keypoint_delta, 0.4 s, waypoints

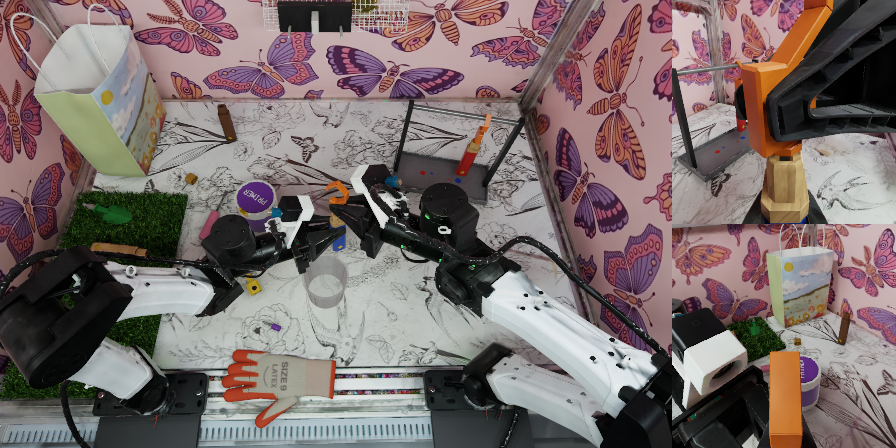R 12 575 344, -87 18 47, 48 5 88, 10. L 12 638 339, 94 -2 35, 35 -6 -94, 20. Camera 849, 1 88 48, 100 -2 0

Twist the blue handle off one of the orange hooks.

R510503533485500431463499419 L492505532501497442528494408
